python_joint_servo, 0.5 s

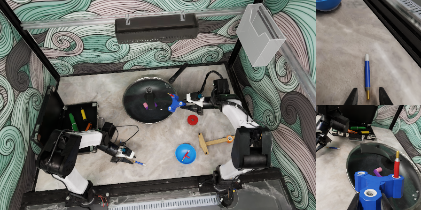R joints -4 90 61 -33 -70 -76, 333 -170 208, 23 92 -31, 96 -15 25, 24. L joints -21 100 37 -33 54 97, 147 99 28, -35 -74 -58, -90 43 0, 26. Camera -116 -31 968, 52 -2 -86, -9 -100 -3
right.servo_j([-0.063, 1.576, 1.057, -0.575, -1.214, -1.325])
right.gripper.move(0.024)
left.servo_j([-0.372, 1.740, 0.642, -0.573, 0.946, 1.695])
left.gripper.move(0.026)

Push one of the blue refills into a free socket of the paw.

right.gripper.move(0.000)
left.servo_j([-0.443, 1.768, 0.576, -0.340, 0.947, 1.524])
